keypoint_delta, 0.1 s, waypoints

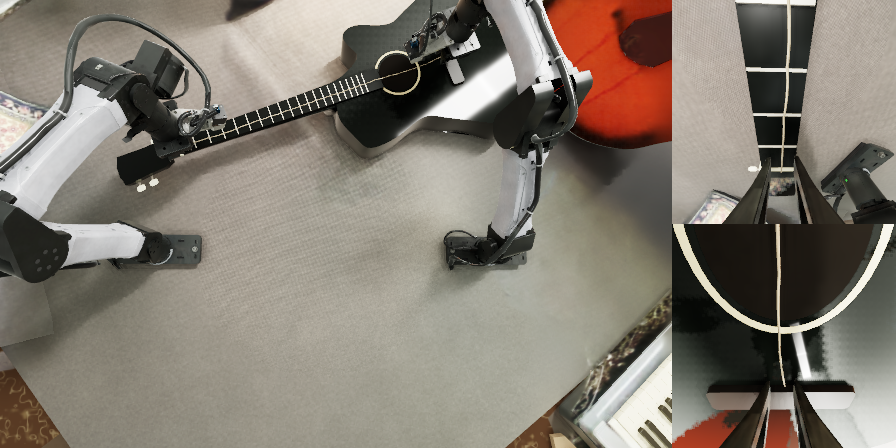R 279 720 455, -1 100 2, -37 -2 93, 21. L -300 714 235, -1 100 -1, 36 -1 -93, 21. Camera 825, 4 100 8, 100 -4 0

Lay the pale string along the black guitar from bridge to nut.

R500483496506501488493499518 L501483499504500488494499517
